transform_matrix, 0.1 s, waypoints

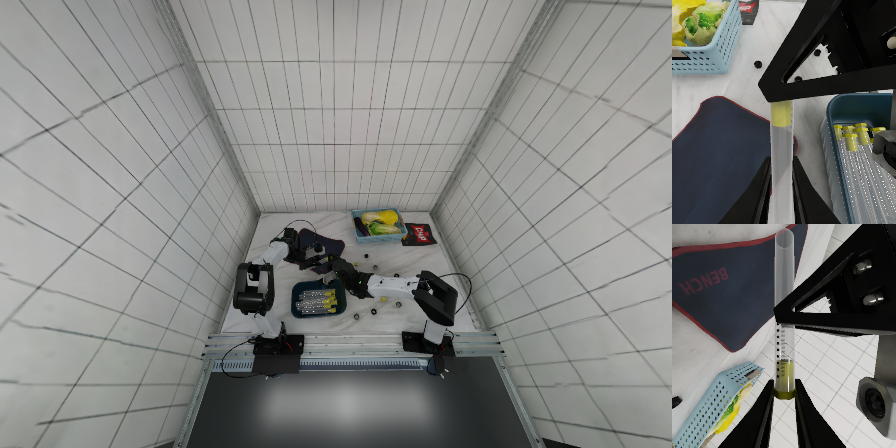R 324 90 150, 83 41 -37, 8 58 81, 21. L 320 151 113, 6 -76 -65, -100 -8 1, 18. Camera -126 69 923, 64 0 -76, -1 -100 0
right matrix: -0.552 0.078 0.830 0.324 0.703 0.580 0.412 0.090 -0.449 0.811 -0.375 0.150; gripper: 0.021
left matrix: 0.061 -0.996 0.057 0.320 -0.644 -0.083 -0.761 0.151 0.763 0.010 -0.646 0.113; gripper: 0.018

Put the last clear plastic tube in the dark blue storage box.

right matrix: -0.553 0.070 0.830 0.325 0.690 0.596 0.409 0.091 -0.467 0.800 -0.378 0.146; gripper: 0.005
left matrix: 0.067 -0.996 0.056 0.321 -0.652 -0.086 -0.754 0.151 0.756 0.014 -0.655 0.113; gripper: 0.004
